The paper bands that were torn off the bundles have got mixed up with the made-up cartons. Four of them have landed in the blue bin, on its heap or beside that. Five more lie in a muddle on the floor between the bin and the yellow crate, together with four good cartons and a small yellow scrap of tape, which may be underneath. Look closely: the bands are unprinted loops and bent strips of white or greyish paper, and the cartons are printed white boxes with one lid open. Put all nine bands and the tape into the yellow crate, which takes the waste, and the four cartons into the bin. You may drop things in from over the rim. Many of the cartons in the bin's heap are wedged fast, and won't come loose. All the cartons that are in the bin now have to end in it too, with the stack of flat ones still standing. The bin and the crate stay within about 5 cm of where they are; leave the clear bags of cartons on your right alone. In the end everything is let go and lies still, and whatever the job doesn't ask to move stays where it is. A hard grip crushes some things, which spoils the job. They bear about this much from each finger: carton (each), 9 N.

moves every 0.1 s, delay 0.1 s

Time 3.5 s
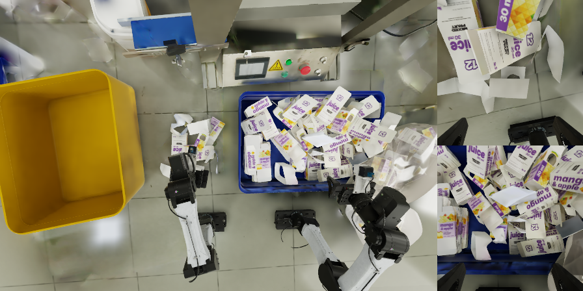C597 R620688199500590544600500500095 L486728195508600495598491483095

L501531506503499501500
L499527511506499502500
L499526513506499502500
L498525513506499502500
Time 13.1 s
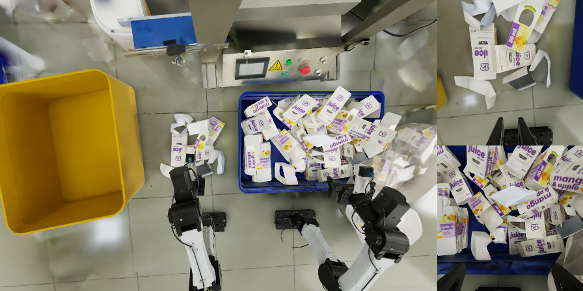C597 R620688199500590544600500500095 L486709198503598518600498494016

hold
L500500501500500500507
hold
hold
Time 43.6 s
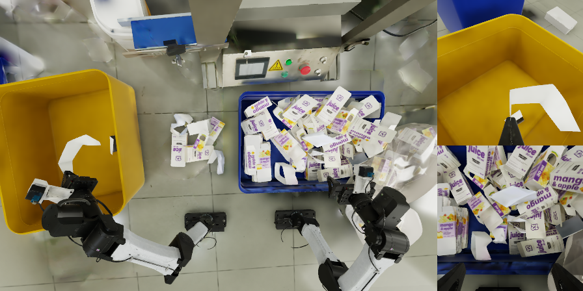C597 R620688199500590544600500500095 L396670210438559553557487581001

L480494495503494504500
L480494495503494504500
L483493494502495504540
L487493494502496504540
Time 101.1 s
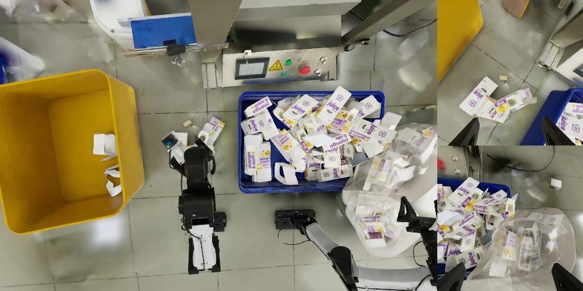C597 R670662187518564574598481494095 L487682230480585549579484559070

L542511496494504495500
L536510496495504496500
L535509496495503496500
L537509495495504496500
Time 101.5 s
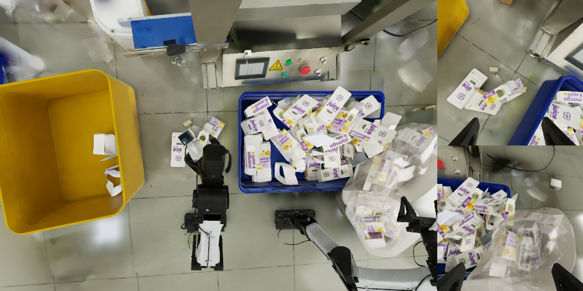C597 R670662187518564574598481494095 L498684231486587548582483555070

L542511496494505495500
L535510495495504496500
L535509494495504495500
L538509493495504494500
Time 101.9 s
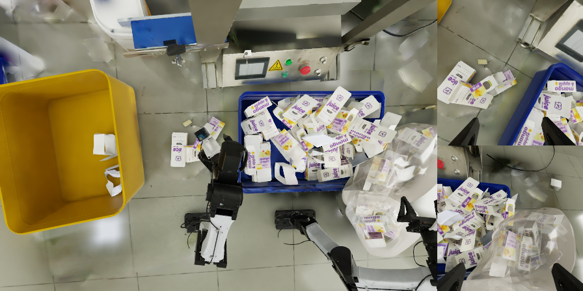C597 R670662187518564574598481494095 L510687231491588546584482552070

L544511493494505494500
L538510492494505495500
L537511490493505495500
L537510488493505494500
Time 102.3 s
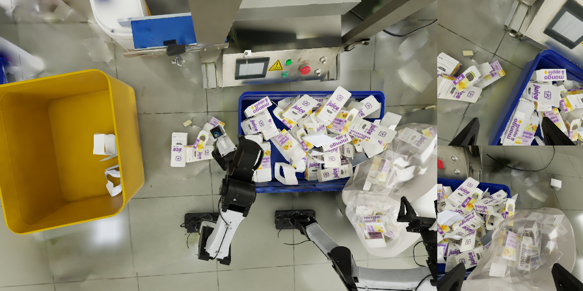C597 R670662187518564574598481494095 L522690231497590543586480547070

L543511487493506494500
L536509487494506495500
L536510485493506495500
L537511484493506494500
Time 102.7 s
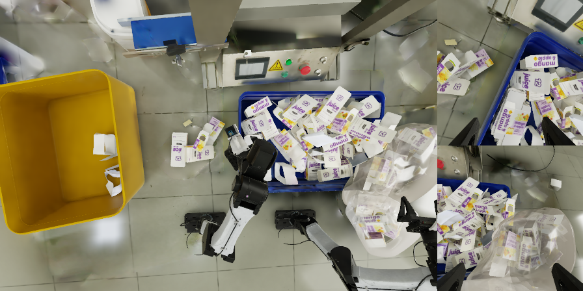C597 R670662187518564574598481494095 L533693229504592540588477543070

L542513483492507494500
L536511484492506495500
L535513482491506495500
L536512479491506495500
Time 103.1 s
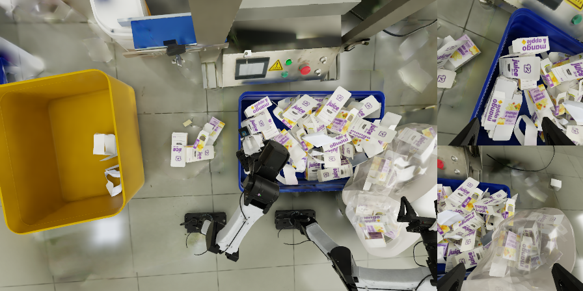C597 R670662187518564574598481494095 L545696227511593535589475538070

L540513475490508495500
L533510477491507496500
L531513474490507496500
L531513471489507496500
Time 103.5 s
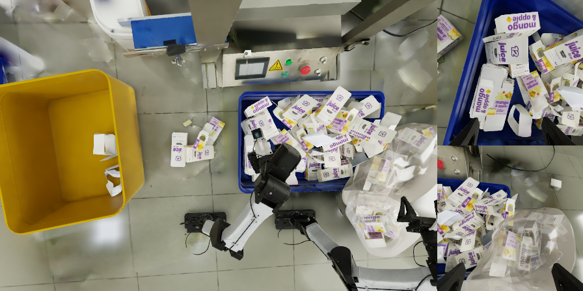C597 R670662187518564574598481494095 L555699222518594528591473533070

L534514466488508496500
L529513470489507497500
L528517467487507498500
L527519465486506499500
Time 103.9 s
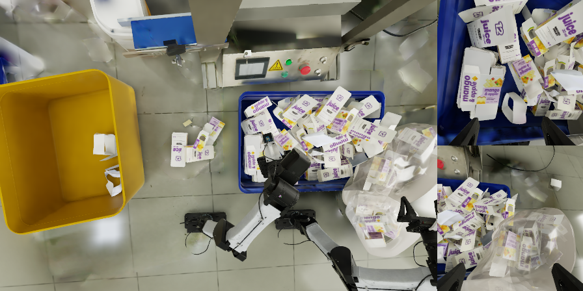C597 R670662187518564574598481494095 L565701215524595522591470528070

L530521460485507500500
L524518465487506500500
L523519464487506500500
L523520464487505501500
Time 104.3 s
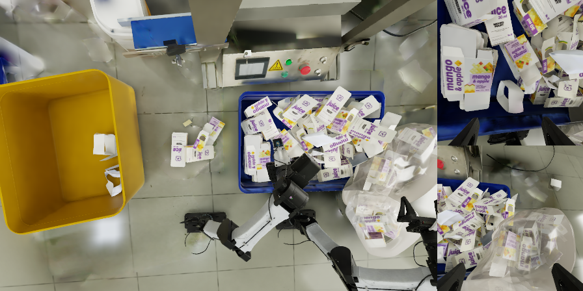C597 R670662187518564574598481494095 L574705207526596512593471524070

L527522462487506500500
L523518468489505500500
L522523470488505500500
L519525474488505500500
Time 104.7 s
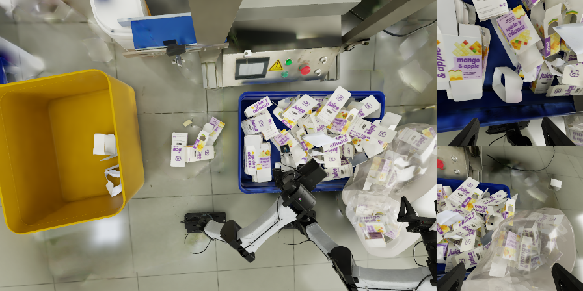C597 R670662187518564574598481494095 L581710199527596504594472521070

L518528475488505501500
L516527475489505501500
L513520478491505501500
L509517481492504500500
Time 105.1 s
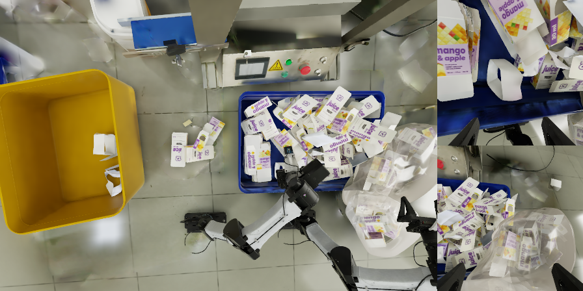C597 R670662187518564574598481494095 L586717195527596496595474519070

L506515485492503500500
L504516485492503501500
L503515485493504501500
L502515485493504502500
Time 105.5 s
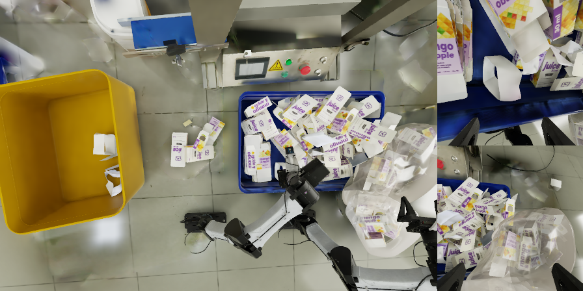C597 R670662187518564574598481494095 L588720195529596493595473519070

L502515485493504502500
L502514485493505502500
L501513484493505502500
L500511485494504502500
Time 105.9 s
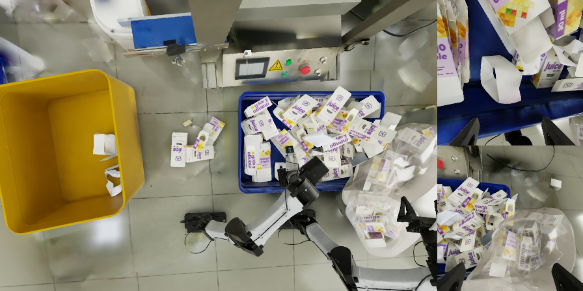C597 R670662187518564574598480494095 L589723194529595491595473518070

L499508485494504502500
L499506485495503502500
L498506486495503502500
L498506486495503502500
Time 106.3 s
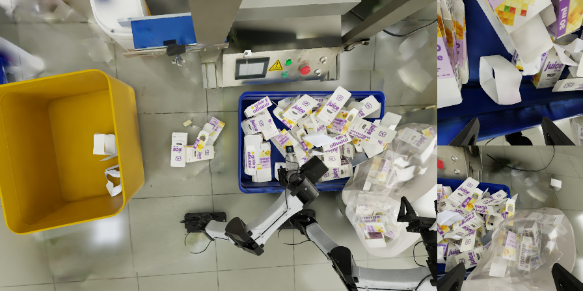C597 R670662187518564574598481494095 L589724194529595489595473517070

L498504488496503502500
L498502491497502502500
L497501494498501502500
L497501497
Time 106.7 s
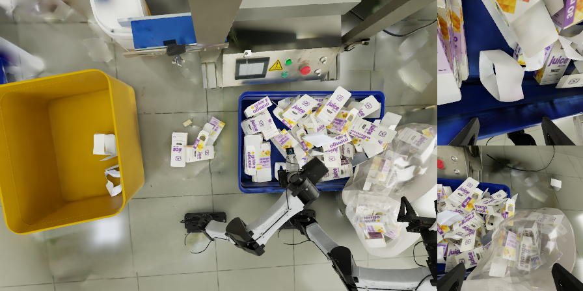C597 R670662187518564574598481494095 L589724191527595486595475516070

L498501499
hold
hold
hold
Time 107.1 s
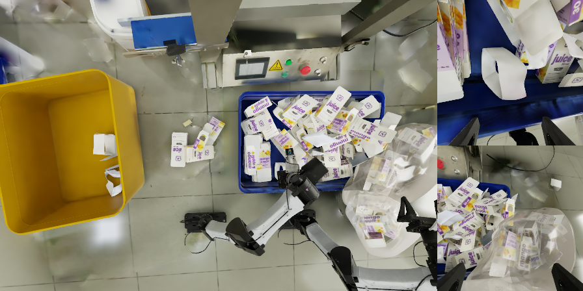C597 R670662187518564574598480494095 L589725190526595485596476516070

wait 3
L504510498
L509520495
L512529493
L516528495
L517525500503498496500
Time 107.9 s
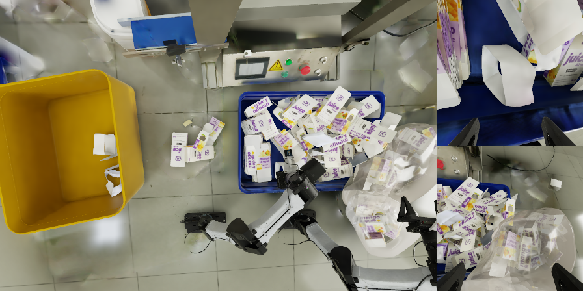C597 R670662187518564574598480494095 L590733186523596482597479514070

L516523504503497496500
L515522505503497496500
L515523504503497497500
L513520502502498497500
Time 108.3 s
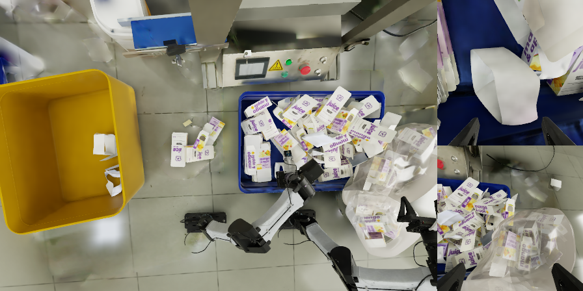C597 R670662187518564574598480494095 L592741186525595483596478515070

L511516502502498498500
L509510504502498498500
L507506504502498498500
L505504504502498498495
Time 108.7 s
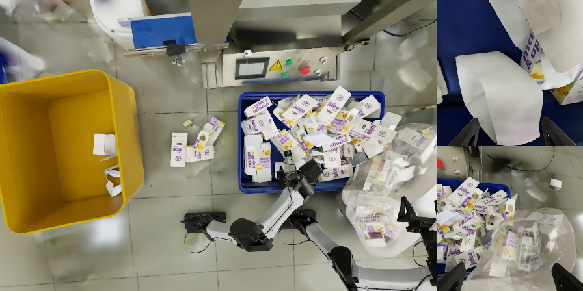C597 R670662187518564574598480494095 L595745186526595484596477515070

L503503502501498499495
L503502502501498499494
L503501502501498499494
L503501502501498499494
